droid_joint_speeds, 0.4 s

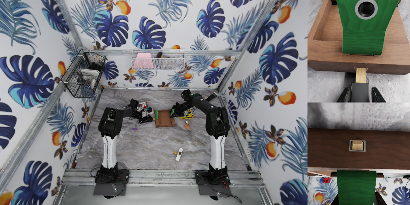R joints 15 126 101 -54 -43 102, 417 -79 84, -5 70 -71, -99 -10 -2, 39. L joints -12 124 74 -16 50 59, 406 84 26, 8 -81 -59, -99 -12 2, 28. Camera -137 54 907, 63 0 -78, 1 -100 0

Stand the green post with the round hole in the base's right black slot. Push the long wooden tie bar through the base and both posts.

[0.02, 0.01, 0.00, 0.01, -0.01, 0.00, 0.64, 0.00, 0.00, 0.00, -0.01, 0.00, 0.00, 0.71]
